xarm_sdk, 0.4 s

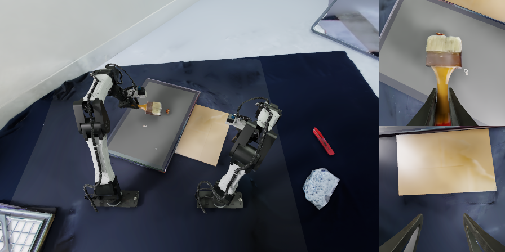R 284 -317 93, 18 47 -86, 92 -39 -1, 70. L 451 182 99, 6 -49 -87, -100 -8 -2, 23. Camera -187 -98 956, 52 0 -86, 1 -100 0
right.set_servo_cartesian([284.4, -317.3, 93.1, -179.2, -30.3, 67.0])
right.set_gripper_position(633)
left.set_servo_cartesian([451.0, 182.1, 98.9, -178.5, -29.7, -86.4])
left.set_gripper_position(204)

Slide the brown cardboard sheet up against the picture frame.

right.set_servo_cartesian([284.5, -313.3, 118.4, -179.4, -39.5, 69.8])
right.set_gripper_position(850)
left.set_servo_cartesian([449.9, 182.0, 96.9, -179.2, -29.7, -85.8])
left.set_gripper_position(0)
